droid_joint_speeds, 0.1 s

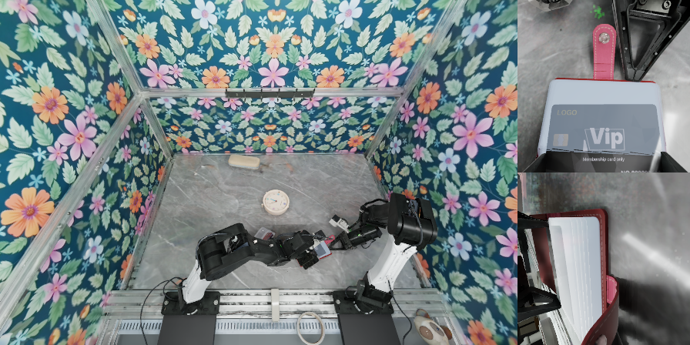R joints -18 113 47 -57 -45 -50, 197 -246 10, -16 79 -59, 21 -56 -80, 0. L joints -68 117 59 15 -2 -2, 189 -152 24, 31 -66 -69, -91 -41 -1, 84. Camera -110 62 911, 62 0 -78, 0 -100 0

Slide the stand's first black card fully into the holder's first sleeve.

[0.00, 0.00, 0.00, 0.00, 0.00, 0.00, 1.00, 0.01, 0.00, 0.00, 0.01, 0.01, 0.01, 0.33]
